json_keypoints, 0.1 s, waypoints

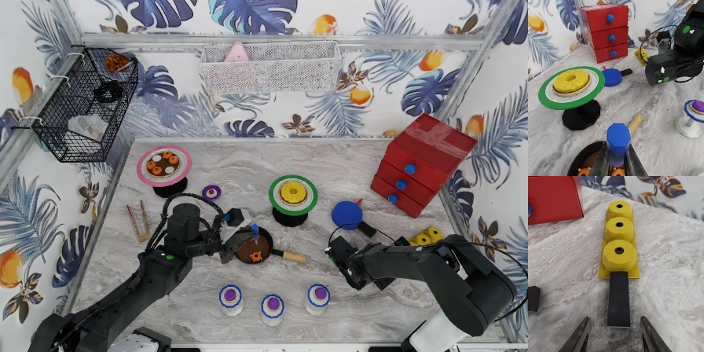R 248 -308 27, 44 -72 -54, -85 -52 -1, 45. L 260 79 177, 35 -89 -29, -94 -35 -7, 14. Camera -116 58 874, 62 -1 -78, -1 -100 1
{"right": {"points": [195.4, -221.4, 91.1, 276.2, -290.8, 26.9, 220.3, -324.8, 26.5]}, "left": {"points": [217.3, 185.8, 211.7, 243.5, 73.1, 175.6, 275.7, 85.0, 178.1]}}

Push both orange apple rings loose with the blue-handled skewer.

{"right": {"points": [181.1, -191.9, 122.1, 270.0, -249.1, 56.3, 218.3, -290.4, 55.7]}, "left": {"points": [216.9, 185.4, 212.9, 249.9, 75.6, 176.3, 268.6, 82.6, 177.5]}}
